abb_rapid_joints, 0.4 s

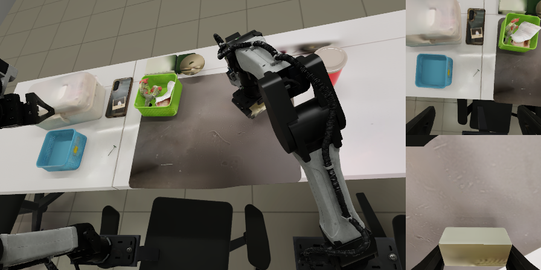R joints 23 131 105 -65 0 -14, 401 -143 34, -1 0 -100, 60 -80 -1, 68. L joints 14 78 99 -83 5 10, 281 365 313, 47 2 -88, 4 -100 0, 94. Camera -27 -189 717, 44 27 -86, 4 -96 -28
T_ROB_R: MoveAbsJ [22.5,130.6,104.8,-65.2,-0.2,-14.2], vmax, fine, tool0;
T_ROB_R: g_MoveTo 68.3;
T_ROB_L: MoveAbsJ [13.7,78.2,98.6,-83.0,5.0,10.3], vmax, fine, tool0;
T_ROB_L: g_MoveTo 94.0;

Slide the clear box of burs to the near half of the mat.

T_ROB_R: MoveAbsJ [23.4,129.8,103.3,-64.4,-0.3,-11.7], vmax, fine, tool0;
T_ROB_R: g_MoveTo 63.8;
T_ROB_L: MoveAbsJ [13.9,78.4,96.4,-81.9,5.5,12.0], vmax, fine, tool0;
T_ROB_L: g_MoveTo 54.2;
